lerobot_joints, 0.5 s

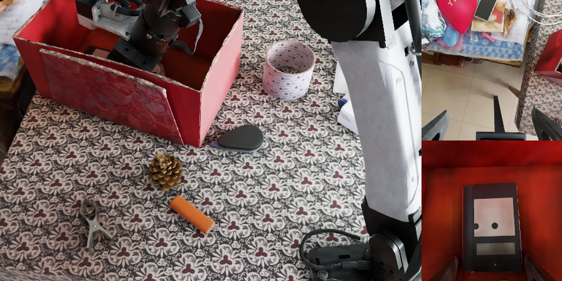R joints 38 120 80 -23 -14 -22, 362 23 21, 21 47 -86, 90 -44 -3, 70. L joints 12 76 98 -84 5 11, 270 356 302, 47 1 -88, 1 -100 -1, 92. Camera -170 -71 555, 58 -5 -82, -9 -100 0
{"right_j1.pos": 37.5, "right_j2.pos": 120.1, "right_j3.pos": 80.2, "right_j4.pos": -22.7, "right_j5.pos": -13.8, "right_j6.pos": -22.1, "right_grip.pos": 77, "left_j1.pos": 12.2, "left_j2.pos": 76.1, "left_j3.pos": 97.7, "left_j4.pos": -84.2, "left_j5.pos": 5.3, "left_j6.pos": 11.2, "left_grip.pos": 100}

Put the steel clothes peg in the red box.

{"right_j1.pos": 38.4, "right_j2.pos": 112.3, "right_j3.pos": 100.5, "right_j4.pos": -49.8, "right_j5.pos": -12.1, "right_j6.pos": -17.1, "right_grip.pos": 77, "left_j1.pos": 12.2, "left_j2.pos": 76.1, "left_j3.pos": 97.7, "left_j4.pos": -84.2, "left_j5.pos": 5.3, "left_j6.pos": 11.2, "left_grip.pos": 100}
